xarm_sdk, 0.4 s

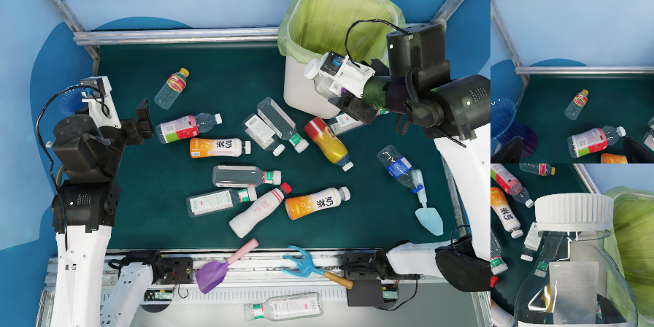R 351 -143 348, 55 37 -75, 80 -49 34, 49. L 339 311 332, 93 2 -36, 2 -100 0, 89. Camera 24 55 878, 31 0 -95, -2 -100 -1
right.set_servo_cartesian([351.4, -142.9, 348.3, 155.4, -34.7, 73.2])
right.set_gripper_position(464)
left.set_servo_cartesian([338.7, 310.6, 331.7, -179.7, -68.8, 0.6])
left.set_gripper_position(840)

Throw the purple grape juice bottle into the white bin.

right.set_servo_cartesian([419.3, -163.9, 418.0, 145.0, -44.5, 76.4])
right.set_gripper_position(409)
left.set_servo_cartesian([338.7, 310.6, 331.7, -179.7, -68.8, 0.7])
left.set_gripper_position(847)
